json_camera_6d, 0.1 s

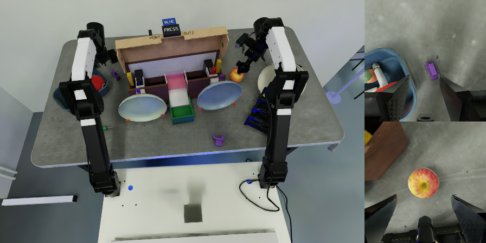R 288 -257 936, -19 31 93, 63 -69 36, 84. L -361 -268 945, -19 9 98, 91 -36 21, 48. Camera 819, -1 -47 -88
{"right": {"position": [0.288, -0.257, 0.936], "rotation": [-0.750, -0.658, 0.068, 0.634, -0.686, 0.356], "gripper": 0.084}, "left": {"position": [-0.361, -0.268, 0.945], "rotation": [-0.370, -0.929, 0.019, 0.910, -0.359, 0.208], "gripper": 0.048}}

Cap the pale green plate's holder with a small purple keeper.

{"right": {"position": [0.288, -0.257, 0.936], "rotation": [-0.750, -0.659, 0.067, 0.635, -0.686, 0.355], "gripper": 0.086}, "left": {"position": [-0.352, -0.263, 0.960], "rotation": [-0.431, -0.902, 0.006, 0.879, -0.418, 0.228], "gripper": 0.048}}
